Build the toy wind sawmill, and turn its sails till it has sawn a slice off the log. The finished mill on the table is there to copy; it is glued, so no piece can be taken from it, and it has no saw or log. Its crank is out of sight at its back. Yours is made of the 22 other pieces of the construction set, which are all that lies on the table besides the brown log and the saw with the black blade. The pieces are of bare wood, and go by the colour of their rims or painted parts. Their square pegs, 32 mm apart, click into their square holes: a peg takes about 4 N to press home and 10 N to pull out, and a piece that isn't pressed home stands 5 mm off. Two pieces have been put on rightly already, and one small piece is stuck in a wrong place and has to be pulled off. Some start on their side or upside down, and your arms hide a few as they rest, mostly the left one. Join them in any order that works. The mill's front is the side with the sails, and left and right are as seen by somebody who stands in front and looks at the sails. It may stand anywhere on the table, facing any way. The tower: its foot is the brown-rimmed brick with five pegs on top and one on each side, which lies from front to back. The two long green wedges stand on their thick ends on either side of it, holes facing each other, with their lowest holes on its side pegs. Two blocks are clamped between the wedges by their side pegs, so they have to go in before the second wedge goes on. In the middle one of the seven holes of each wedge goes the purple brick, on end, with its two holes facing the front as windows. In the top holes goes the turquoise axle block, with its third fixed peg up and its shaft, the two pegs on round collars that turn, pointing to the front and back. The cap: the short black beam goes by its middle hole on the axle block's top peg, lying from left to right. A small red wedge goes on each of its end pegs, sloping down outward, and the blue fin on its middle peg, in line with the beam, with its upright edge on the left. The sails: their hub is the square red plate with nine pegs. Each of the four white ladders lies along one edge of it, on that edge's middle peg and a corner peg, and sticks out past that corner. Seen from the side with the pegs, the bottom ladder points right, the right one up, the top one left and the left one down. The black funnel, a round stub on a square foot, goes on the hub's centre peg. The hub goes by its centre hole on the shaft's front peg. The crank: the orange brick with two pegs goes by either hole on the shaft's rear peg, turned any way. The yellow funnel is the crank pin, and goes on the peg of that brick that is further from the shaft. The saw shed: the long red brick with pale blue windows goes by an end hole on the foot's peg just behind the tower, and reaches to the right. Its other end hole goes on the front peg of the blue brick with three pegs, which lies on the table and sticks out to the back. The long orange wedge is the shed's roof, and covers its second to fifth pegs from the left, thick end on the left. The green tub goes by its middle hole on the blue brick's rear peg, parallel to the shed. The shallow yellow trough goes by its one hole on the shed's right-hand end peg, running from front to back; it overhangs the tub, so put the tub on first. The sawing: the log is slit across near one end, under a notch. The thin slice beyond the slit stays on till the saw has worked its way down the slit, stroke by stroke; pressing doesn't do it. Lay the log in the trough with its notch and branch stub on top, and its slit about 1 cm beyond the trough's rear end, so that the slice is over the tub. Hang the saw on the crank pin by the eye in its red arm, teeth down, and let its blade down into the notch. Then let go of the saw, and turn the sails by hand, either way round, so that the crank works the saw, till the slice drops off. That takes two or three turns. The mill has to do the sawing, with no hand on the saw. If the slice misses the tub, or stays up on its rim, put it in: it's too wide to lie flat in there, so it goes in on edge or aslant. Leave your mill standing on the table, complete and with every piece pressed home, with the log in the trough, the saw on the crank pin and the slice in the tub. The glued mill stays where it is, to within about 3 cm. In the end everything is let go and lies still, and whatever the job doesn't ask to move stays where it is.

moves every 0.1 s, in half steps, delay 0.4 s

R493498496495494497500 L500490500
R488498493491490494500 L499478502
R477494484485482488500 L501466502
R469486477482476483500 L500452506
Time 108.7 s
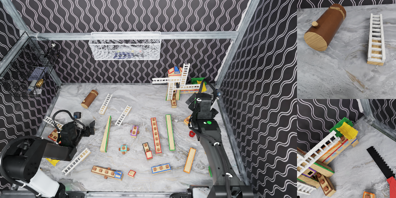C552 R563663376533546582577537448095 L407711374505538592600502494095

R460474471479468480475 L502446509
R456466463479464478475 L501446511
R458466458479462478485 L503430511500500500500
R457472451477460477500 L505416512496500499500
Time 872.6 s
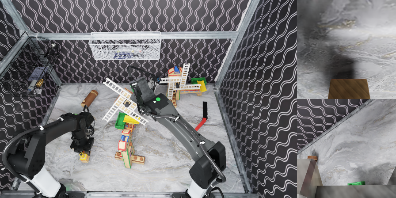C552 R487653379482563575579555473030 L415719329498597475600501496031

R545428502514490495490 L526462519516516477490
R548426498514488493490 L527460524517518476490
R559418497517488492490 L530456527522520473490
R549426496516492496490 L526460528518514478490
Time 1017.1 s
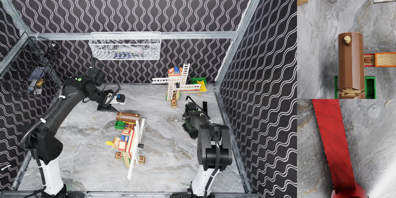C552 R562725363523596514557499418034 L460670370558580511485524404045

L518402494557492474500
L516410496555492471500
L515422498551492472500
L515428498550492470500
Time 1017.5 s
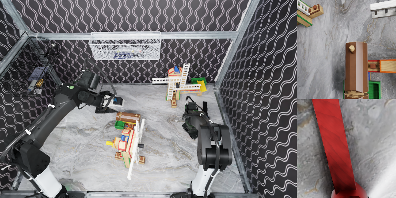C552 R562725363523596514557499418034 L460663366564573524489540409045

L515428500550490468500
L514428495551490466500
L513426497553492464500
L513426497552492462500
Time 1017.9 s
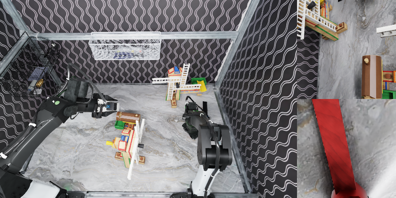C552 R562725363523596514557499418034 L461652359572557540496561421045

L513430499552492460500
L513432497550492460500
L508432492551492458500
R499500502 L504428486549494457500
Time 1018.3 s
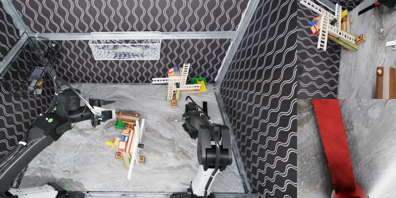C552 R562725363523596514557499418034 L461648354577540549505574432045

L498428483546494459500
L495428480542494459500
L505434491534494466500
L512442503526494472500
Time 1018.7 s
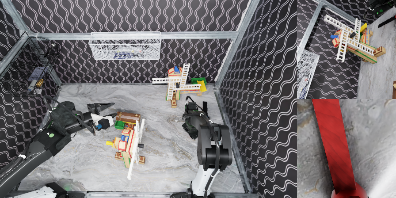C552 R562725363523596514557499418034 L462645350582518555517584448045

R496490499 L511450513518494478500
R495478497 L506468518510492484500
R499464487499498502490 L502482517505492489500
R503452480498498506490 L502488515502492492500
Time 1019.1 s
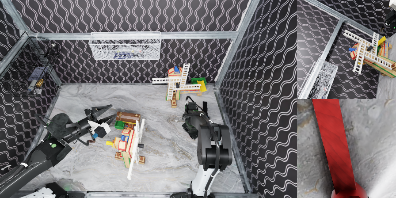C552 R562725363523596514557499418034 L463640345583495555530588463045

R508434469499496512490 L502492515502494492500
R516420465500494515490 L502492515502494494500
R518414457502492517490 L503494513502494494500
R512414449501488519490 L502496509
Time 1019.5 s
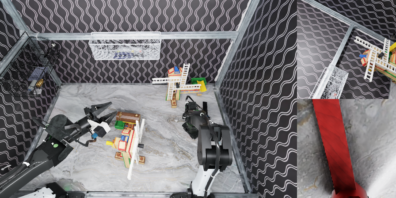C552 R562724363522597513557498418034 L464636345583488555534588468045

R503436457502488515490 L501494504
R498438454502486517490 L499498504
R495436451501486519490 L499500502
R494444459502488515490
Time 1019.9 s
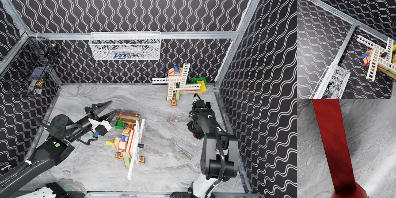C552 R564713356515598511556501417034 L464635347581486556537588469045

R489436462508488517490
R483434462510486517490
R476432465511488520490
R473430470514488518490
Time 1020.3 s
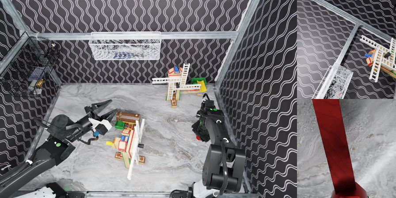C552 R565705350507599511559505419034 L464635347580484557539587471045

R466436479514488518490
R465440484514488518490
R461442490514490518490
R460440494516490519490
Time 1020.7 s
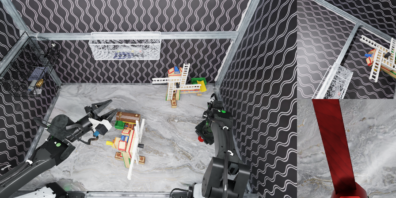C552 R564695343498599514560512421034 L464635347580484557539587471045

R458440495518490517490
R453438496518490517490
R451440499518490517490
R450440501518492519490
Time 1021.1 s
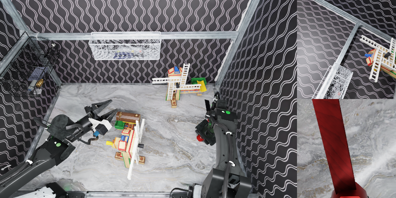C552 R560686340490598518562521424034 L464635347580484557539587471045

R449444505518492519490
R449444503516492519490
R449446503516492519490
R451446504516494517490
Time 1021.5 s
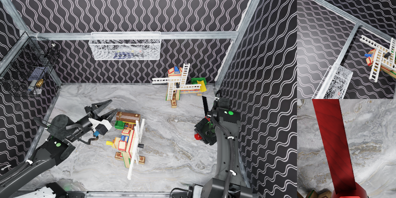C552 R555678338482596523561529427034 L464635347580484557539587470045

R451450504516494517490
R453450504514494516490
R455452505514494516490
R455452505514494518490
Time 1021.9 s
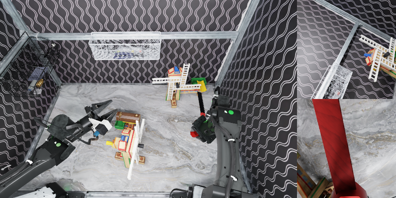C552 R549671338474593526561537430034 L464635347580484557538587470045

R456454503514494518490
R456452503514494518490
R456452501514494516490
R456452501514494516490
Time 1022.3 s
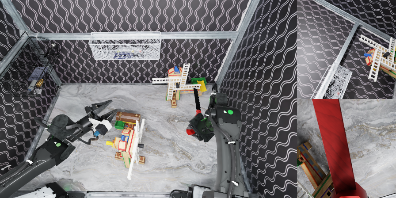C552 R544666338469591529560542432034 L464635347580484557538587470045

R456452501514492516490
R456452501514492518490
R456452501512492518490
R455452498512492518490
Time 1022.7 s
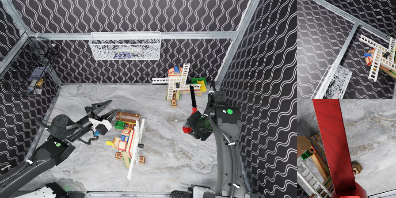C552 R539661338463588531558547434034 L464635347580484557538587470045

R453452498512492518490
R453452498511492520490
R452450495511492520490
R450446495511490522490
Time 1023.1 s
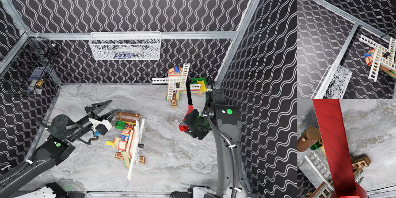C552 R533655337457584532557553437034 L464635347580484557538587470045

R446444492510488523490
R444442491510488523490
R439442490508488525490
R435438489507486527490
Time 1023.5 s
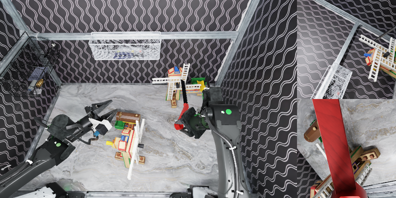C552 R528650336451581532555557439034 L464635347580484557538587470045

R428434489506484531490
R425430488504484532490
R418430488501482533490
R416428490501480533490
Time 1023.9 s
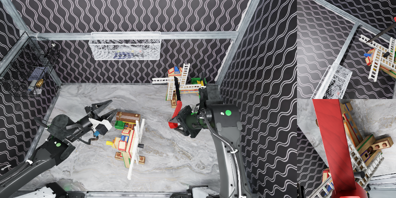C552 R521643334443576532552563443033 L464635347580484557538587470045

R429438495502484530490
R424442506505484528490
R418444511505482528490
R413442516507482529490
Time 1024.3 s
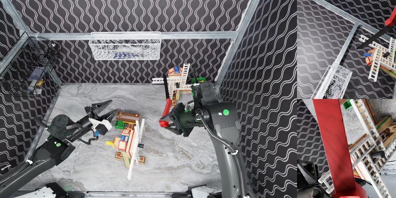C552 R511635331432569526549568446033 L464635347580484557538587470045

R433450517508486525490
R443460520509490521490
R449464521509492519490
R446468523512490518490
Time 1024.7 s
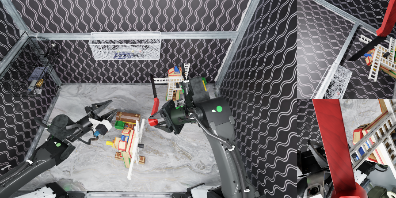C552 R500629329424563518546571446033 L464635347580484557538587470045

R450468524512490518490
R455470521512492516490
R460468518512492516490
R463468515514492516490
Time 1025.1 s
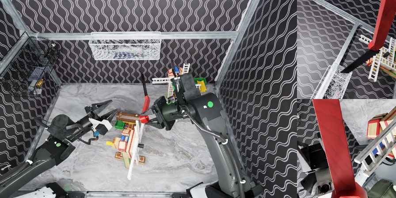C552 R493627331421559514544572446033 L464635347580484557538587470045

R467468516514492516490
R465470515513492514490
R465472515513492514490
R470474513513492514490
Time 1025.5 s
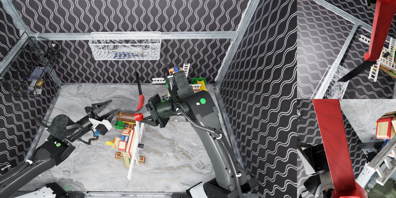C552 R489627333419558512543572446033 L464635347580484557538587470045

R478474511513494512490
R483474508513494512490
R484474506513494512490
R484474506513494512490
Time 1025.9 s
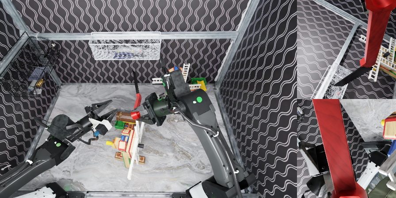C552 R486626334418556511543573446033 L464635347580484557538587470045

R484474506513492512490
R484478504512494509490
R489482503511494507490
R493488502507496504490
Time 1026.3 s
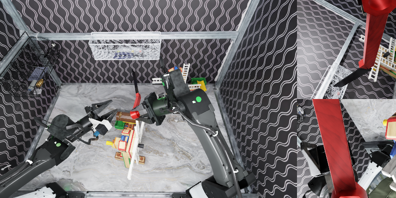C552 R485626335418556512542573446033 L464635347580484557538587470045

R497492503
R499498502
hold
R501504502
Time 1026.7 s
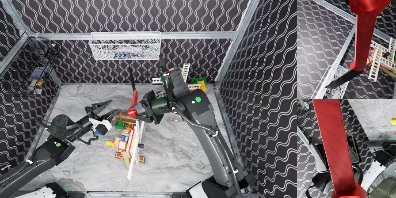C552 R483624335415552512540577450033 L464635347580484557538587470045

hold
R502504501
hold
hold
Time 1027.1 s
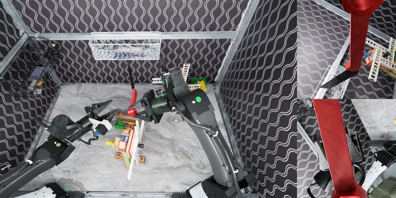C552 R483623335415551512540578452033 L464635347580484557538587470045

R483506508
R471508517499500502490
R461510523
R462510527
R471508523498504501490
R478508521
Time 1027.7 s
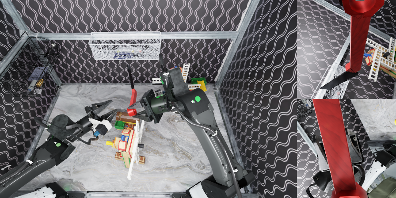C552 R482623335415551511540578452033 L464635347580484557538587470045

R482506520
R483506518
R483506518
R481506518
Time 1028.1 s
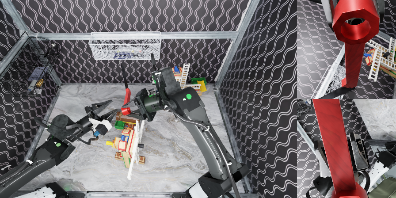C552 R477625338414550509541578453033 L464635347580484557538587470045

R481506516
R486502513
R493500511
R497500510
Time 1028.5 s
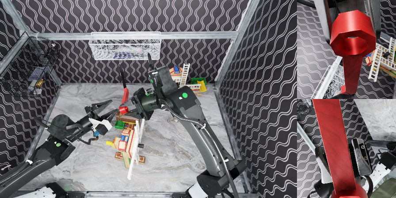C552 R475625339414550509540578452033 L464635347580484557538587470045

R497500510
R498500508
R498500508
R498500508
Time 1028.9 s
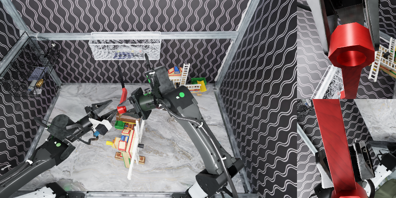C552 R473626340414550509540578452033 L464635347580484557538587470045

R498500506
R498500501
hold
hold
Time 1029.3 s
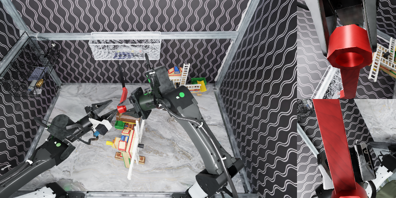C552 R473626341414550510540578452033 L464635347580484557538587470045

hold
hold
hold
L505500503
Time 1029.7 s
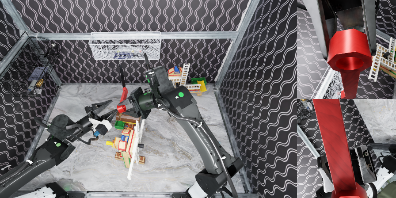C552 R472627342414550511540578451033 L464635347580484557538587470045

L509500506
L513502512499500498500
L517500513
L519494513
L520486511
L515482512503498495500
L513482512503498495500
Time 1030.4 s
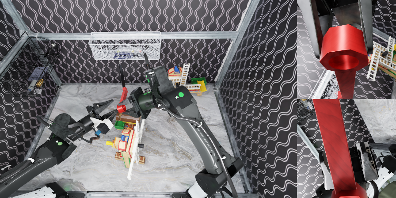C552 R472626342414550511539578451033 L465636349581486557537587469045

L508486508
L508488508
L510488509
L512488509
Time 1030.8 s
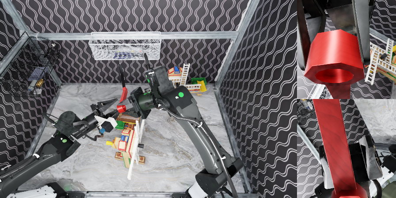C552 R472626342414550511539578451033 L469637351581486556537587468045

L510488509
L508490508
L505490505
L503490505
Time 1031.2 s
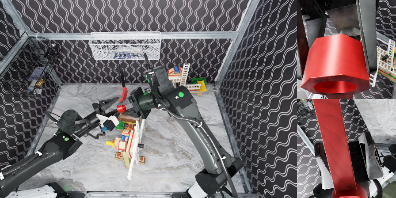C552 R472626342414550511539578451033 L471636352581486556537587468045

L501492502
L501490502
L499492502
L499492502
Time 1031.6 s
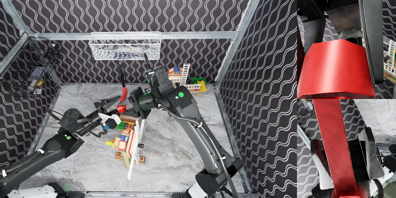C552 R472626342414550511539578451033 L472636353581486556537587468045

L499494502
L500496500
hold
L500498500500500500460
L500500500500500500460
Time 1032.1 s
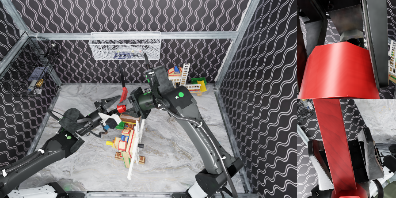C552 R472626342414550511539578451033 L472635353581485557538587469045

L500500500498500499476
L500504500498502501482
L502504499499502502482
L502504499499502502483
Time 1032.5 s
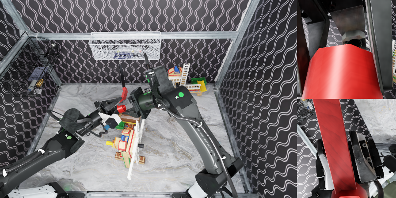C552 R472626342414550511540578451033 L472634353580484557539587470022

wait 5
R500500500499500502514
R500500500499500502513
R500500500499500502512
R502506499
R502506499
R502506499
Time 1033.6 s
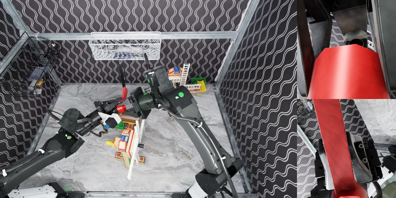C552 R472626342414550511540578452034 L472634353580484557539587470019

R507504498
R511502497
R516498496 L498498501
R518498494
